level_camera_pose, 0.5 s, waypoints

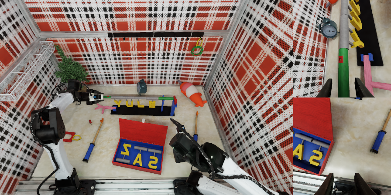R 161 687 255, -10 87 49, 98 1 17, 34. L -301 734 626, 72 53 45, -1 65 -76, 38. Camera 882, 0 76 65, 100 0 0
R540672314490587549598501517034 L425683406572553545499565424038

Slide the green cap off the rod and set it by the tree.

R540672314490587549598501517031 L425683406572553545499565424027
